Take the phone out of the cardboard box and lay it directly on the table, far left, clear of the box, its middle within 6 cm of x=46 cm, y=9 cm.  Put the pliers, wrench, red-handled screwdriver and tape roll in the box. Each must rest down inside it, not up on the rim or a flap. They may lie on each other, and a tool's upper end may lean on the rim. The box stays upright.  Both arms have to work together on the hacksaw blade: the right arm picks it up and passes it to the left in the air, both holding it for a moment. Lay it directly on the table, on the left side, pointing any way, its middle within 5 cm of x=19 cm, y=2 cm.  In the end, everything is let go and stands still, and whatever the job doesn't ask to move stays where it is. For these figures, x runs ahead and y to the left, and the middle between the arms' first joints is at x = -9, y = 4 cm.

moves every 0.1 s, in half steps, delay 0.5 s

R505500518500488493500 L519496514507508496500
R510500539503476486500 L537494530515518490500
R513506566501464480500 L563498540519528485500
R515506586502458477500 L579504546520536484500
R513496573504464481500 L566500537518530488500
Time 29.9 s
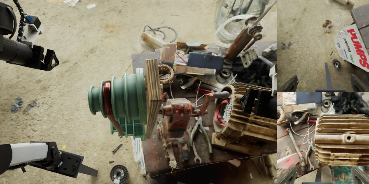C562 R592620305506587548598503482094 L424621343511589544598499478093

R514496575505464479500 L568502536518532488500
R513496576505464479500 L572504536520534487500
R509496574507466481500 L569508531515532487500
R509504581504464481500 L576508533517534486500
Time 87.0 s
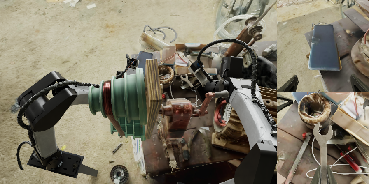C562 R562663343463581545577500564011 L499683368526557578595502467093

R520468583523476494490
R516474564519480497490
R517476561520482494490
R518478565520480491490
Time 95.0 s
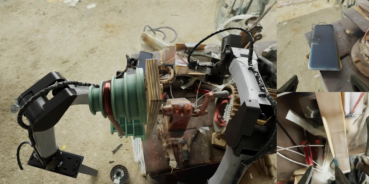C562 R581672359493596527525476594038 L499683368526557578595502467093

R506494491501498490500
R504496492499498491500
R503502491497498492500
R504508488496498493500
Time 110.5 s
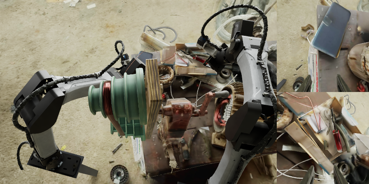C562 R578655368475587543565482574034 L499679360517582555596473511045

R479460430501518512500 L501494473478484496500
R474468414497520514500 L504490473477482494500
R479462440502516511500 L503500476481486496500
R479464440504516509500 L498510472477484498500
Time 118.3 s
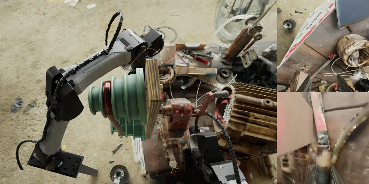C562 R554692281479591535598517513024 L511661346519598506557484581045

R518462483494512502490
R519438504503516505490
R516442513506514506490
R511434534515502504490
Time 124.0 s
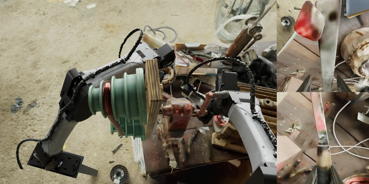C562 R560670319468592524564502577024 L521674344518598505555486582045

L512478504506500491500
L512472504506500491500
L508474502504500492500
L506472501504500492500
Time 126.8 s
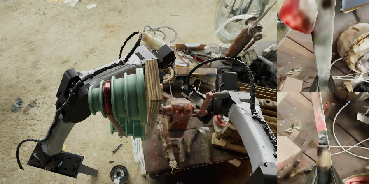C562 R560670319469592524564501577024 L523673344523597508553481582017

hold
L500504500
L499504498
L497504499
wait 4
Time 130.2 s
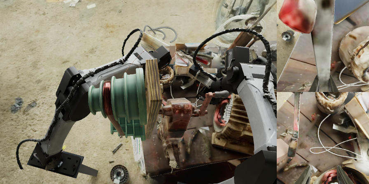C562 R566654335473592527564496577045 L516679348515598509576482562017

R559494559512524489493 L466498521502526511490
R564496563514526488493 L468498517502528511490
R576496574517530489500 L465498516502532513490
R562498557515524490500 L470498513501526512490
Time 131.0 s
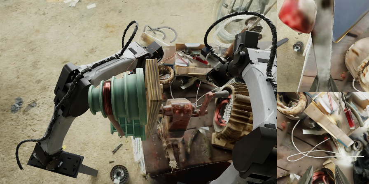C562 R580652352486591539578486561038 L508681354509599510590488542017

R567508556517524493500 L492504470491518508490
R569508560518524495500 L503508447487520506490
R576510567522526497500 L510510433484520506490
R577526568520528501500 L525510416479524502490
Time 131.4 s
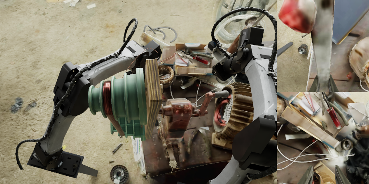C562 R588654360492589545583481552038 L506681354507599509594491533017

R572540565517528503500 L533506410477524498490
R566546566516526506500 L536506406476524497490
R547556560513522508500 L523512424477518498490
R532556551511518512500 L510514443480514499490
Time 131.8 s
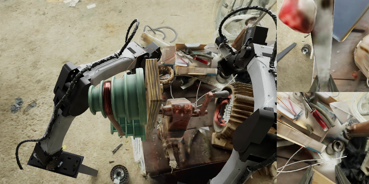C562 R596657367497586550588479542038 L505683351504600505596495527017

R517550544509512510500 L500516461483510500490
R512540540509510510500 L495518472484508501490
R512520533511508505500 L498512479488506501490
R513516527509506503500 L500514483489506502490
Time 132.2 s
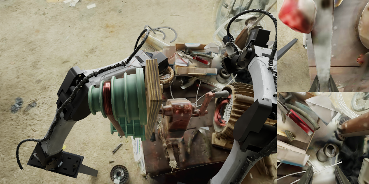C562 R605666375500585553593482530038 L512685338505600496598495517017

R514514524508504502500 L500516486491506504490
R515518522507504503500 L499516488492504503490
R515520519504504502500 L501512490492504503490
R514518514504504502500 L503506491494504502490
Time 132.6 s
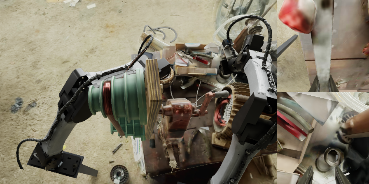C562 R605676378496585552596488526038 L512687334505599491599496514017

R514514514504504499500 L504504492496506501490
R513514513 L506504491496506501490
R514516514504504499500 L507502493496506501490
R513514513 L507498493496504501490
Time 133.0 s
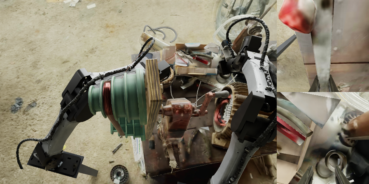C562 R605679379495585552596490525038 L512690333503599488599499514017

R513510513 L506496494
R515504512506502498500 L503492493
R515500512506502498500 L503490493
R515500512506502498500 L503490493
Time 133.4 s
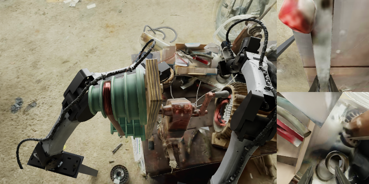C562 R606681380494585552597491525038 L512692333502599487599500514017

R515500512506502498500 L503490493
R512500511506502498500 L502492492
R507500507 L499498491
R502498506 L497500492
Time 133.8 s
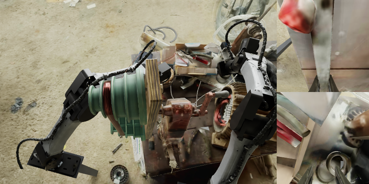C562 R606682380494586551597493524038 L512693333501599487599500514017

L498502497
hold
R498504497
R498504497
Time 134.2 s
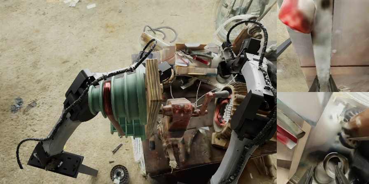C562 R607682381495584553597491523038 L513692333502599486599500513017

R498504497
R498504497
R498504497
R498504497
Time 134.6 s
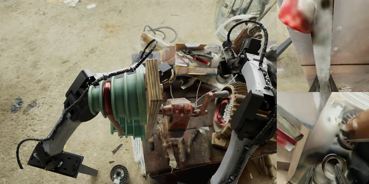C562 R608682382495584554597491523038 L512692332501599485599501512017

R498504497
R503510501498506501500 L501504502
R508516504498512501500 L501510502
R508528504498514501500 L501510502500500500526
R511538505497514499500 L501510502500500500526
R511542502496514501500 L502496503503500498521
R510542501496512501500 L506482506506500494500
R509536499496512498500 L498452508509498489500
R507528500496510498500 L494430509513498484500
R508522502498508497500 L491412511517498482500
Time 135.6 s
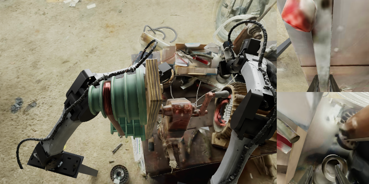C562 R608685382496584554598493518038 L512692332501599485599501512041

R508514502498506497500 L499416513517498482500
R508510502 L495426521515496483500
R508508502 L484446523511494488500
R507510503 L478456522508492490500
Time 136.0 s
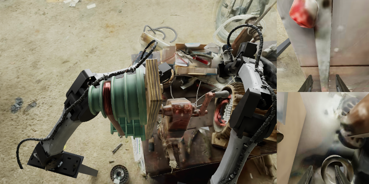C562 R609690382498585552599494513038 L512692331501599485599501512042

R507510503 L480456523508492490500
R506510501 L485454520510494491500
R506512501 L487454516510496491500
R506512501499504498500 L488456515510496491500
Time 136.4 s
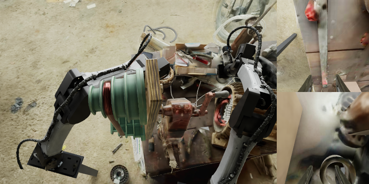C562 R609692382498586552599495512038 L511682332508599490599494513042

R504512499 L487458516509496492500
R503512498 L487458516509494492500
R502510499 L487462513509496492500
R502508499 L490466509507496493500
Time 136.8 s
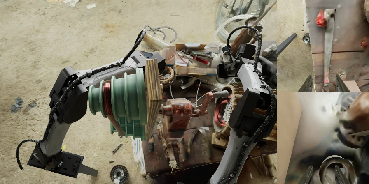C562 R610692382499585552599494511038 L509680334509599491598492515042

R502504499 L492468510507498493500
L494472509507498493500
L494472509507498493500
L494472509507498493500
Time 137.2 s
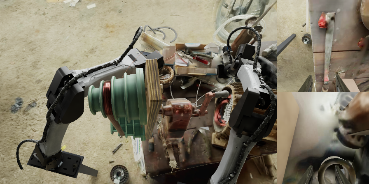C562 R610693382500585552599494510038 L508678335511599492598491517042

L498474511507498493500
L501484509505500497500
L502498503
L503504501
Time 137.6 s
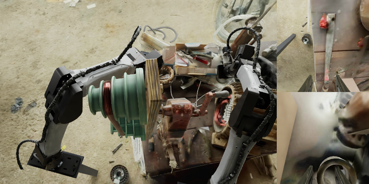C562 R610694382500586552599494510038 L507677335511599492598490517042

L502504499
L502504499
L502504499
L503504501
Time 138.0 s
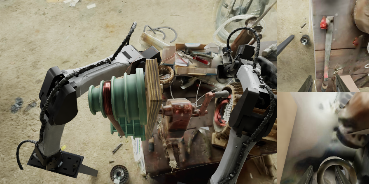C562 R610694382500586552599494510038 L506673336514599495598487518042

L503504501
L503504501
L503504501
L501506502
L500506500
L500508500
L500508500
L498504501
hold
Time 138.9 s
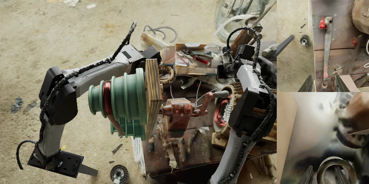C562 R610694382500586552599494510038 L507673336515599495598486517042

hold
hold
R499500498499500498462
R499500498499500498462
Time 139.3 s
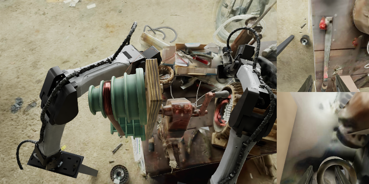C562 R610694382500586552599494510038 L507674336514599494598487517042

R496502498498500501481
R495502496497500502481
R498502497498500501482
R491488494
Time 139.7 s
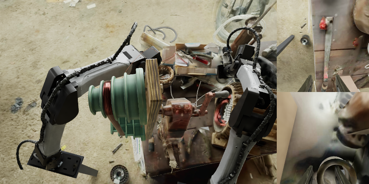C562 R611693382501585552599493509020 L507674336514599494598487517042

R487474492500498500490
R473442482503496501490
R458412473506492501490
R451368477513490505490
R449326496524490508490
R463346513528492505490
R460354522530494509490
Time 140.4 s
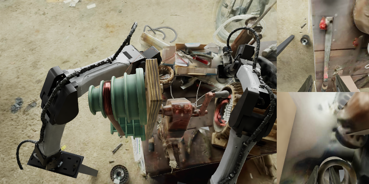C562 R610693381501586551599493509019 L507674336514599494598487517042

R451366531531496510490
R430388535528492513490
R414388544529488512490
R405388549531484510490
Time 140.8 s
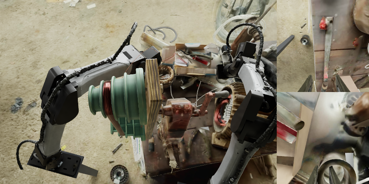C562 R603679376497585552599496513019 L507674336514599494598487517042

R424396544528486510490
R406414544527482511490
R418432539524482510490
R434444535523486509490
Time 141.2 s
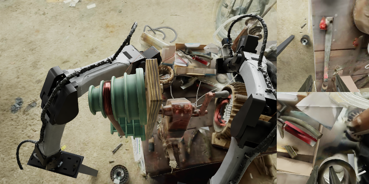C562 R596672378493583555599500513019 L507674336514599495598487517042

R460468534517490508490
R476488533513494505490
R491502530509496503490
R496514529507496503490
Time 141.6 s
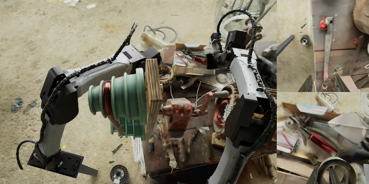C562 R582670381484581557598505521019 L507674336514599495598487517042

R496512529507496503490
R496512527507496503490
R495498528508496502490
R495488528511496502490
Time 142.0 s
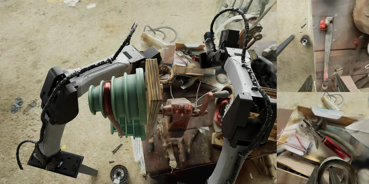C562 R577670382480580557597508524019 L507674336514599495598487517042

R496488529511496502490
R496492527511496502490
R496498527508498502490
R497498524508498502490
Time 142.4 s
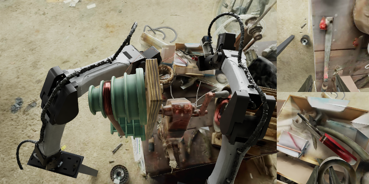C562 R577677382479582553597509524019 L507674336514599495598487517042

R497496524508498502490
R496496522508496502490
R497494521507496500490
R496494519507496500490
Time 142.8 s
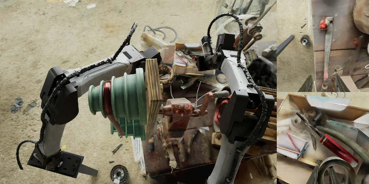C562 R577677383479582554597509524019 L507674336514599495598487517042

R496494519507498500490
R496492515506498501490
R497492514506498501490
R498490511506498501490
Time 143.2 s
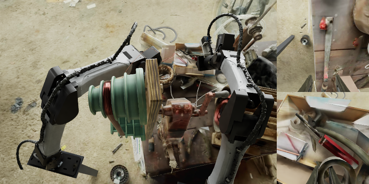C562 R577678384479581554597510524019 L507674336514599495598487517042

R498490508
R500488507
R502488506
R501490504
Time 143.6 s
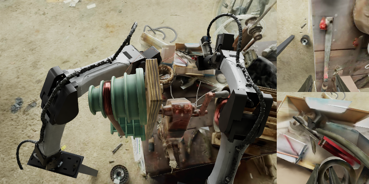C562 R577678385478581554597510524019 L507674336514599495598487517042

R501492504
R501494502
R500496500
hold
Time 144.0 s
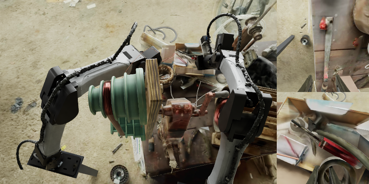C562 R577678385477580555596510525019 L507674336514599495598487517042

hold
R502498499500500500518
R502498499500500500518
R502498499500500500515
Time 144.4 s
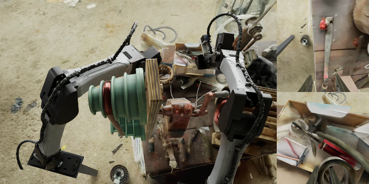C562 R577678386477580556596510525019 L507674336514599495598487517042

hold
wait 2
R501480497503500498500
R499464496506500498500
R499436496511500498500
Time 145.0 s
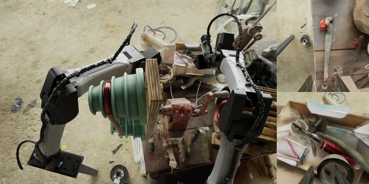C562 R577678386477580556596510525036 L507674336514599495598487517042

R498408494517500496500
R518394476517504496500
R538396455515510497500
R542426452509510499500
R541458460504510499500
R537480473500510500500
R527494475497506499500
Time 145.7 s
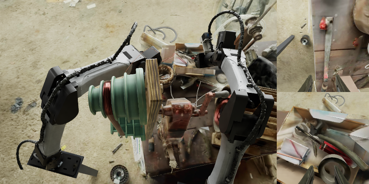C562 R577670386478577560596507526036 L507674336514599495598487517042

R520490477
R521484474500506500500
R521480471500506500500
R520478472500506500500
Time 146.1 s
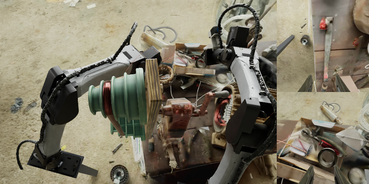C562 R581660381481574564597506523036 L507674336514599495598487517042

R517480479
R512486482
R510492483
R509492484
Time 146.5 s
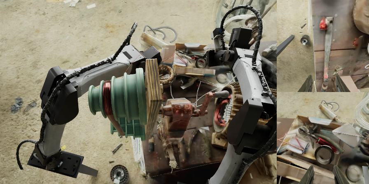C562 R583660379481575564597506521036 L507674336514599495598487517042

R509492484
R509492484
R507492486
R505492489
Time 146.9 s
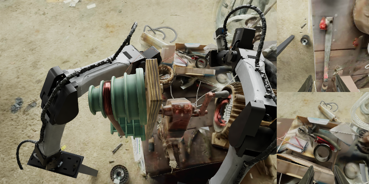C562 R584659379482574565598505521036 L507674336514599495598487517042

R503498493
R501504497
R501506497
R502506499
R500504500
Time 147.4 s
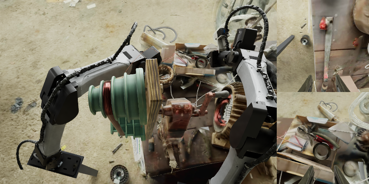C562 R585657377483574565598505520036 L507674336514599495598487517042

hold
hold
hold
hold
